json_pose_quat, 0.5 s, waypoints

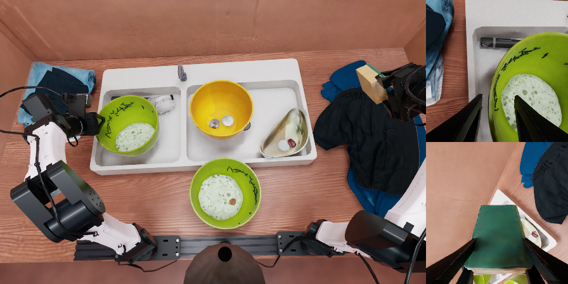R 338 -370 369, 72 16 -68, -55 -48 -69, 55. L 399 418 152, 59 -17 -79, -12 -99 13, 36. Camera 3 19 887, 38 2 -93, -3 -100 -4
{"right": {"position": [0.338, -0.370, 0.369], "rotation": [0.262, -0.805, 0.438, -0.303], "gripper": 0.055}, "left": {"position": [0.399, 0.418, 0.152], "rotation": [0.078, 0.945, -0.036, 0.317], "gripper": 0.036}}

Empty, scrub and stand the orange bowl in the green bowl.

{"right": {"rotation": [0.263, -0.804, 0.438, -0.303], "gripper": 0.014}, "left": {"position": [0.420, 0.350, 0.196], "rotation": [0.082, 0.930, -0.120, 0.337], "gripper": 0.051}}
